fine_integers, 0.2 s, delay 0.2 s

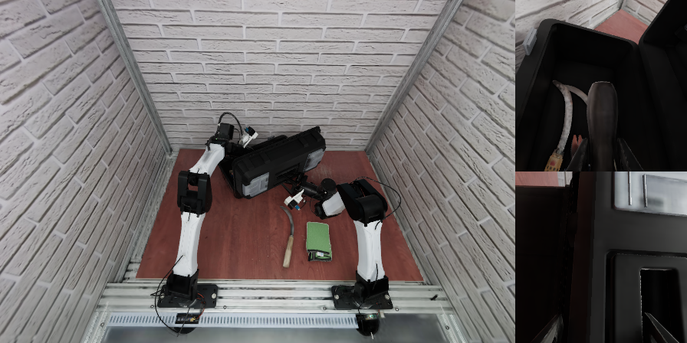R 433 -52 146, 39 92 12, -16 -6 99, 70. L 570 75 159, 30 -80 -53, -82 -49 28, 26. Camera -129 75 878, 64 -1 -77, 0 -100 2
43263,-5159,14575,2567,18478,20253,6991,57016,7541,15907,20575,-9607,9027,2608

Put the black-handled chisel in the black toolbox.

43260,-5155,14581,2550,18470,20286,3758,57041,5559,9673,19469,-10568,9098,0
